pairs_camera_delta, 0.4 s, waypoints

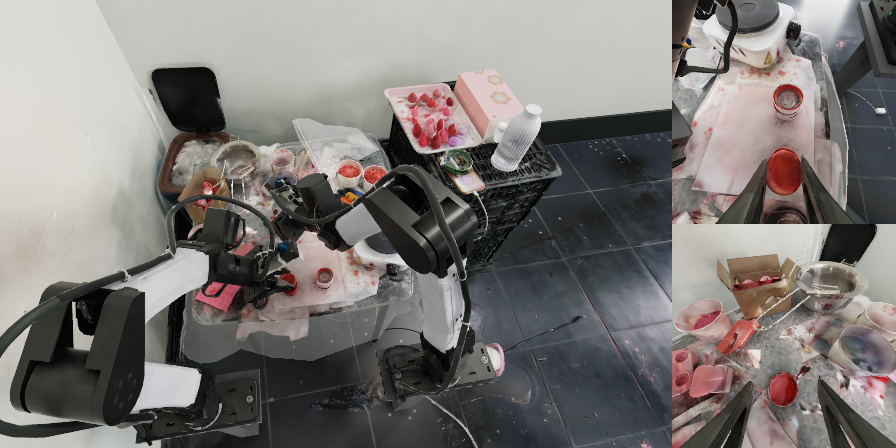R -143 -22 879, -73 -10 68, 53 -71 46, 63. L -105 118 782, 68 25 69, 24 81 -54, 31. Camera 775, 0 -54 -84

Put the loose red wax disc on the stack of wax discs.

R: position x=-1 y=+5 z=+1 rotation rx=-0.7 ry=-0.3 rz=-0.7 grip=-1 | L: position x=+0 y=+0 z=+0 grip=-6
